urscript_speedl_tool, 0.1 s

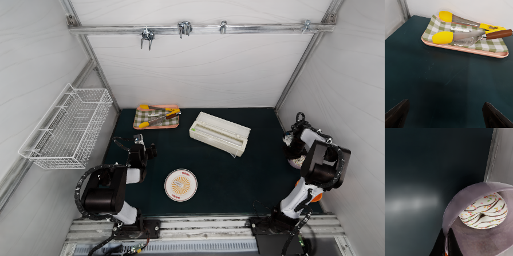R 538 816 438, 21 98 0, 98 -21 2, 4. L -264 796 496, -12 46 88, 98 -6 17, 92. Camera 880, 0 78 62, 100 0 0

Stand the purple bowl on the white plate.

speedl(in_tool([-0.007, -0.007, -0.094, 0.03, 0.01, 0.00]), a=5) # right
rq_move(255) # right
speedl(in_tool([0.000, 0.000, 0.000, 0.00, 0.00, 0.00]), a=5) # left
rq_move(0) # left
